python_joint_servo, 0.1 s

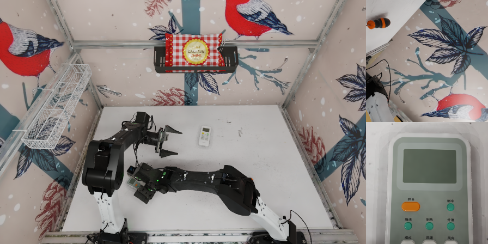R joints 69 138 107 -27 4 4, 218 238 26, 25 48 -84, 89 -45 1, 89. L joints -8 110 75 -37 77 -62, 352 89 170, -7 -97 -22, 68 -21 70, 89. Camera -126 70 885, 64 -1 -77, -1 -100 0
right.servo_j([1.211, 2.403, 1.869, -0.473, 0.063, 0.078])
right.gripper.move(0.089)
left.servo_j([-0.140, 1.928, 1.306, -0.652, 1.343, -1.081])
left.gripper.move(0.089)

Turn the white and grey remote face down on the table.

right.servo_j([1.212, 2.427, 1.885, -0.442, 0.075, 0.081])
right.gripper.move(0.090)
left.servo_j([-0.140, 1.929, 1.307, -0.653, 1.343, -1.081])
left.gripper.move(0.088)
